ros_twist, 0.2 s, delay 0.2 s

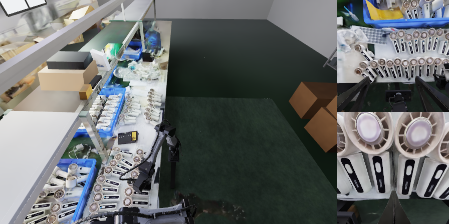R 183 33 62, 14 1 -99, 1 -100 -1, 0. L 273 335 312, 45 -1 -89, 0 -100 1, 93. Camera 18 457 1137, 3 -73 -68, -100 -4 0

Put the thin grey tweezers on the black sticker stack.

right_twist: {linear: {x: -0.005, y: -0.001, z: -0.050}, angular: {x: -0.03, y: 0.00, z: 0.06}}
right_gripper: {position: 0.000}
left_twist: {linear: {x: 0.000, y: 0.000, z: 0.000}, angular: {x: 0.00, y: 0.00, z: 0.00}}
left_gripper: {position: 0.093}
